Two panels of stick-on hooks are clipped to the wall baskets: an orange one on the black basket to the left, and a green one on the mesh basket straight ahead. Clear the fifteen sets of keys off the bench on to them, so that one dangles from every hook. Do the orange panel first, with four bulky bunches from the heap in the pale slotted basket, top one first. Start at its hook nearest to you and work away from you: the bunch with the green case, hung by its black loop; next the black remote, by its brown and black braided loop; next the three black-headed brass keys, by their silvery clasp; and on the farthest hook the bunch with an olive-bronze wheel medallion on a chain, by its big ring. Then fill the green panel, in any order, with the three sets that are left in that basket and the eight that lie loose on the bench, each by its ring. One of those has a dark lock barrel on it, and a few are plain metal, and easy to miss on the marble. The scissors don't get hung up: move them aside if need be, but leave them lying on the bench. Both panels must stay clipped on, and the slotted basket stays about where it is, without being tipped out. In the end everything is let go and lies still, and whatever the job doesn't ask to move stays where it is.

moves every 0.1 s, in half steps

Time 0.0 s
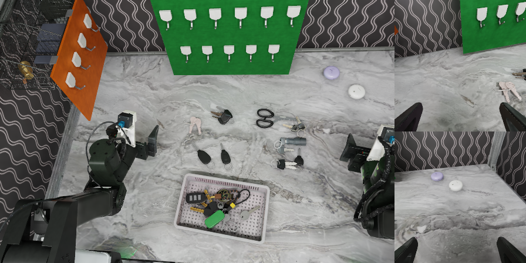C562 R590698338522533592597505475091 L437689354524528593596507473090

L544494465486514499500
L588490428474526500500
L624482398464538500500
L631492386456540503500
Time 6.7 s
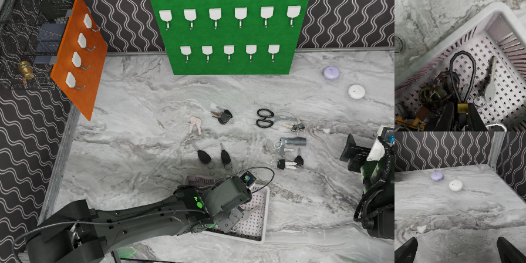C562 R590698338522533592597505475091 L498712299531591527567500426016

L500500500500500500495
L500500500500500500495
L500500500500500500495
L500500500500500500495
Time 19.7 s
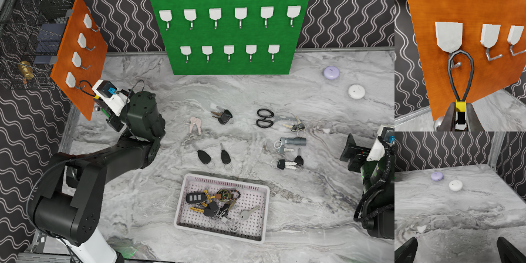C562 R590698338522533592597505475091 L411665361414500552551496586011

L492524493492498502500
L494520492492498502500
L496518492494500502500
L498516492494500500500
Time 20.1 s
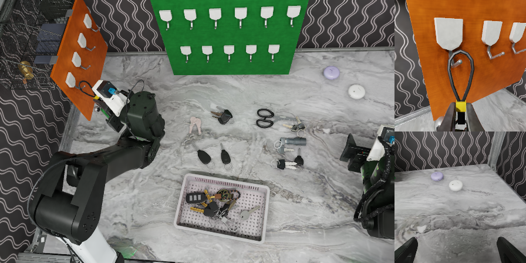C562 R590698338522533592597505475091 L410666362414501551551497586011

L498516492
L498516492494500500500
L498514492
L498512492
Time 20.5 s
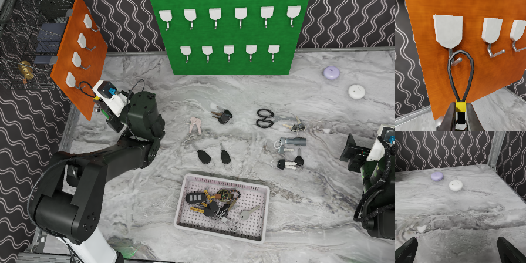C562 R590698338522533592597505475091 L410667361414501551551498586011

L498512494
L498512494
L498510494
L498510492
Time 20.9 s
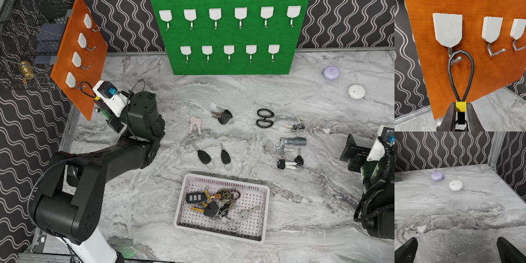C562 R590698338522533592597505475091 L410667361414501551551498586011

L498510494
L498508494
L498508494
L498508494
L498508494
L498508494
L498506494
L498504496
hold
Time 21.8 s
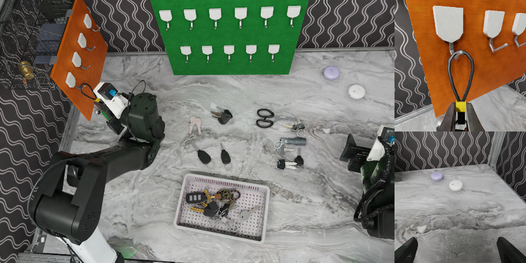C562 R590698338522533592597505475091 L410668361414502551551499586011

hold
hold
L498498498500500500514
L500498498500500500514
L500498498500500500509
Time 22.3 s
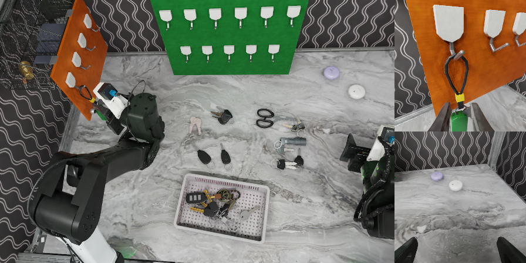C562 R590698338522533592597505475091 L410668361414502551551499586024

hold
hold
hold
hold
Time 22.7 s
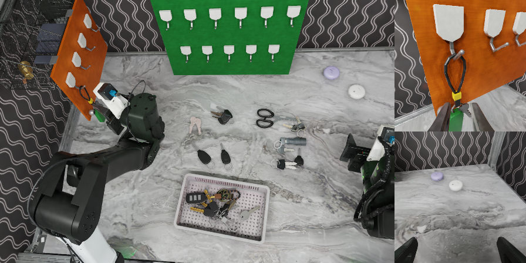C562 R590698338522533592597505475091 L410668361414502551551500586024

hold
L500496498
L500496500
L500496500
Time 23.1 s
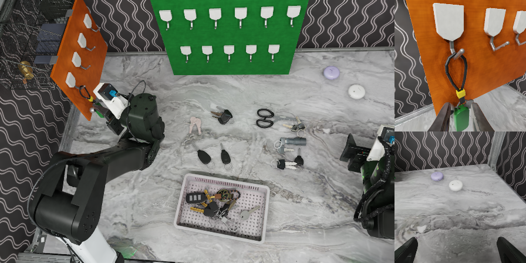C562 R590698338522533592597505475091 L410669361414502551551500586024

L500494500
L500496500
L500494500
L500494500
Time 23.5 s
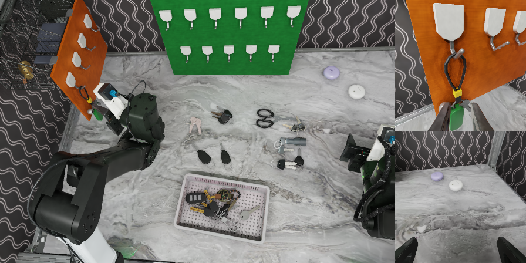C562 R590698338522533592597505475091 L410669361414502551551500586024

L500494500
L500494500
L500494500
L500494500
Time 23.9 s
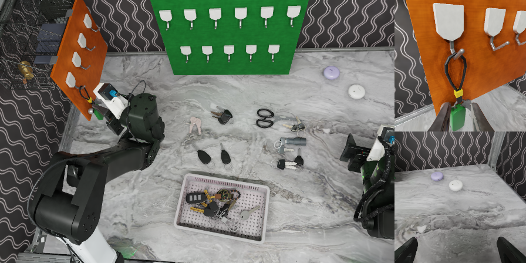C562 R590698338522533592597505475091 L410669361414502551551500586024

L500496500
hold
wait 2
L525486490
L551472479
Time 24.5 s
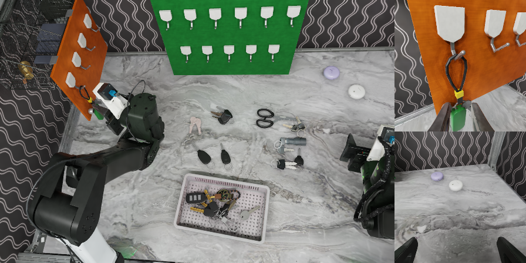C562 R590698338522533592597505475091 L411668360414502551551500586024

L568464468498502502500
L580462465494506502500
L574476461482516505500
L567490458471524510500
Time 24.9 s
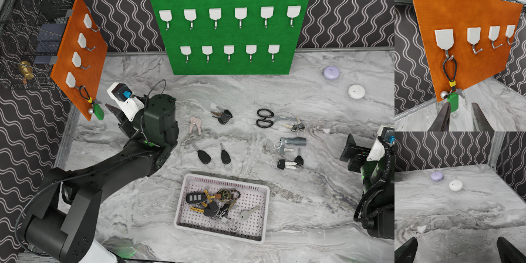C562 R590698338522533592597505475091 L422663356418503557557501582024

L565508452457536513500
L567526454447548517500
L569542454439556520500
L571550455435560522500
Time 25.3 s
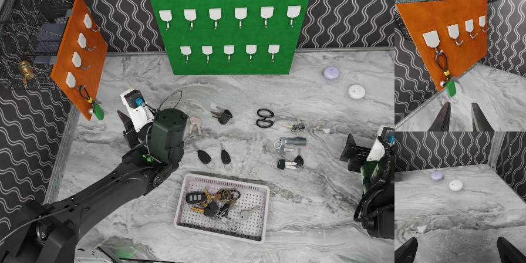C562 R590698338522533592597505475091 L434661348435514575576519563024

L573550457435564524500
L575550455437566526500
L575554451440568528500
L579554451440570528500
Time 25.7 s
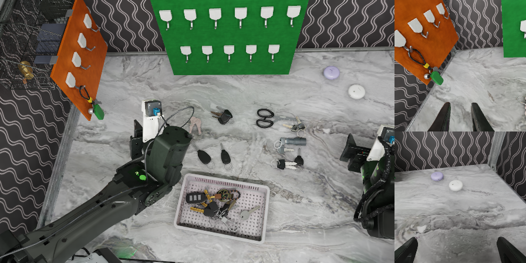C562 R590698338522533592597505475091 L445666341460531586588538527024

L579554451442572528500
L579554449443572526500
L581552447447574523500
L585550447451576521500
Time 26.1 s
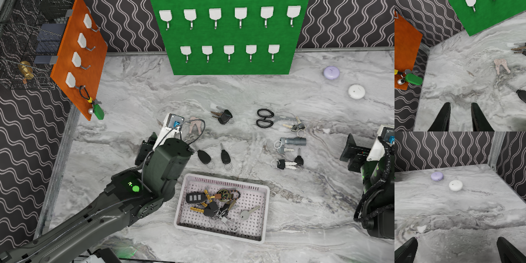C562 R590698338522533592597505475091 L456673334486552585586549485024

L589544446455578517500
L591540446457580515500
L595534444461582510500
L597530444462584506500
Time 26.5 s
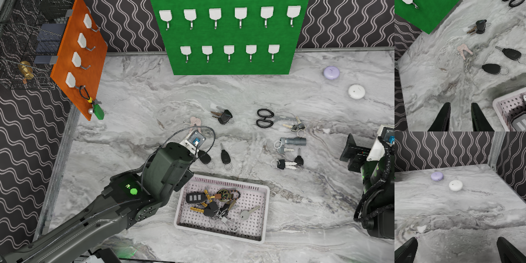C562 R590698338522533592597505475091 L467681325511570571570546445024

L601532444464584502500
L601534442464586500500
L603538441464586498500
L600540440466586496500
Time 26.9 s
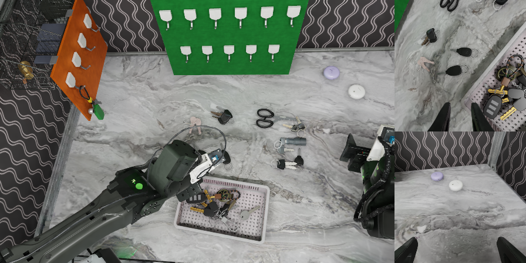C562 R590698338522533592597505475091 L479688316533582546541532415024

L593538444468580494500
L585538449469572492500
L564538464476554494500
L545538475480538497500
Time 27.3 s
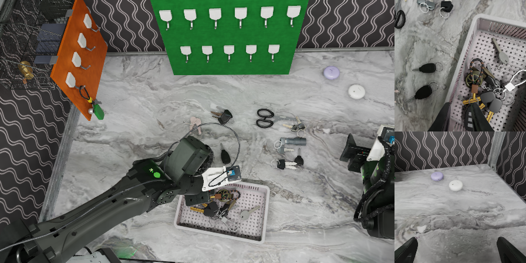C562 R590698338522533592597505475091 L489695308544588520513516402024

L527538486484522501500
L520538495486514505500
L514540499488508507500
L512542501489506509500
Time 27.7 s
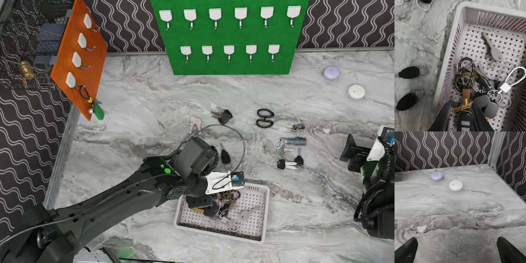C562 R590698338522533592597505475091 L489702306541590511507508401024

L512528503492504504500
L512514505496504500500
L514502507
L514500507
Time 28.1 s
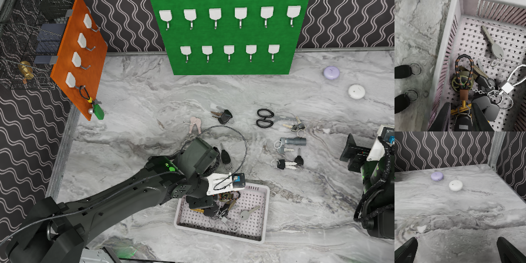C562 R590698338522533592597505475091 L489705306539592508507506400024

L514500507
L514500507
L514500507
L512500507
L510500505
L506500504
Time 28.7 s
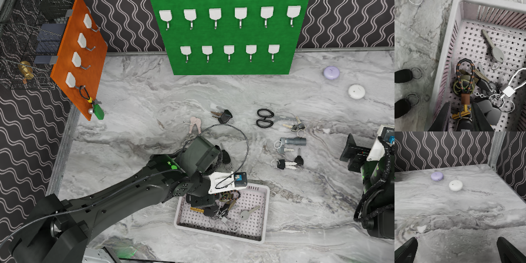C562 R590698338522533592597505475091 L491705306540591507505506400024

hold
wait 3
L498506498498500502500
L498512498
L496516496496498504500
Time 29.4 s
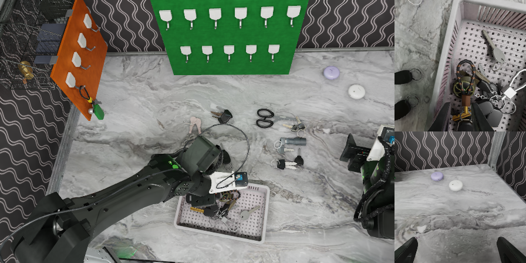C562 R590698338522533592597505475091 L491706307540591507505505400024

L494518496496498504500
L494518494494498504500
L494520494494498504500
L492522495494496506500
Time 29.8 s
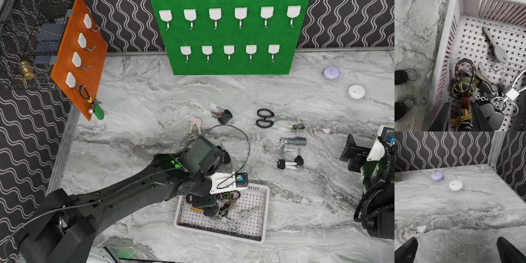C562 R590698338522533592597505475091 L491708307538592505505504400024

L492522495494496506500
L492522493494496506500
L490524493494496506500
L490524493494496506500
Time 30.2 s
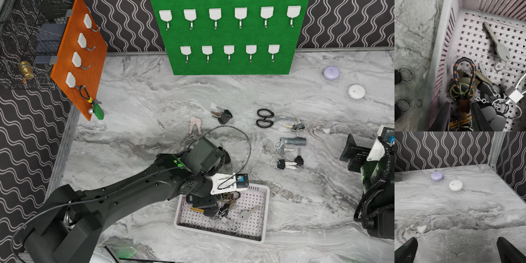C562 R590698338522533592597505475091 L491710306537593504505502400024

L489522491494496506500
L487524491492496506500
L485524489493496508500
L487524489493496508500
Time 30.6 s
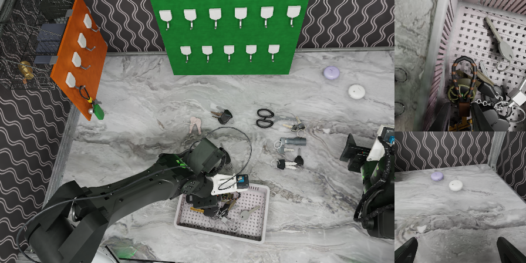C562 R590698338522533592597505475091 L490713306535594502505500400024

L487518491494496506500
L489512491496496504500
L490508493496496504500
L489508491496496504500
L489508491496496504500
L489508491496496504500
L489508491496498504500
L489508491496498504500
L489508491
L489508491
L489508491496498504500
L489508491
L489508491
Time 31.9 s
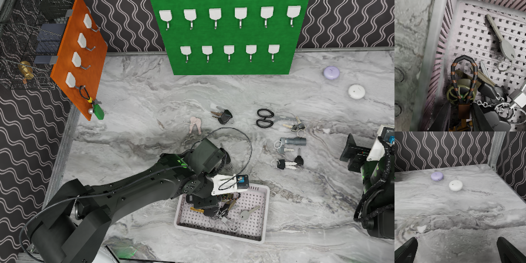C562 R590698338522533592597505475091 L490714306535594502506500400024

L489508491
L489508491
L492506493
L494504494
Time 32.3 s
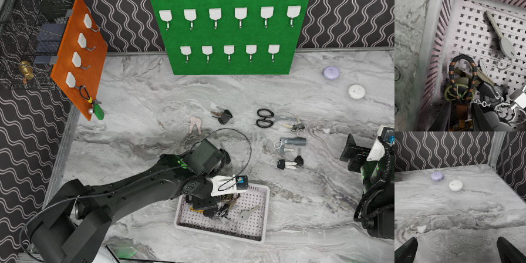C562 R590698338522533592597505475091 L490714305534594501506499400024

L494502496
L494502496
L494504496
L494502496
L494502496
L494502496
L494502496
L494502496
L496502496
hold
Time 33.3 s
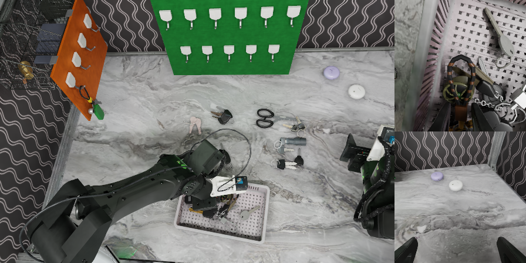C562 R590698338522533592597505475091 L489715305533594500506498400024

hold
hold
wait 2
L500500502502500500495
L500500502502500500495
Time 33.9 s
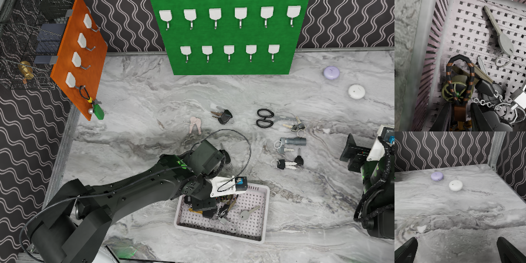C562 R590698338522533592597505475091 L489715305533594500506498400021

L500500502502500500494
L502498504502500500494
L502498504502500500494
L504496504502500500495
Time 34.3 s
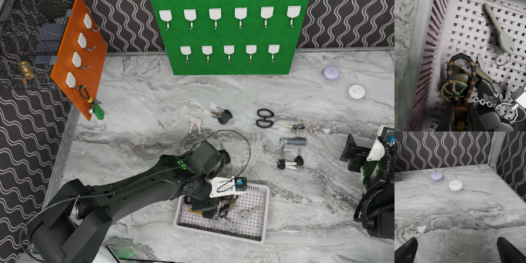C562 R590698338522533592597505475091 L488715304532595500506498400014

L504496504502500498495
L504496504502500498495
L504496504502500498495
L508462503509500489507
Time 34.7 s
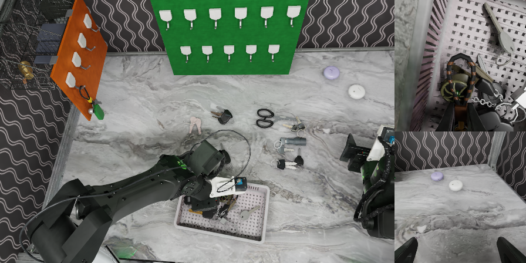C562 R590698338522533592597505475091 L488715304532595500506498400014

L514428501519500481500
L516398499526500474500
L520384501530500470500
L518398501526500472500
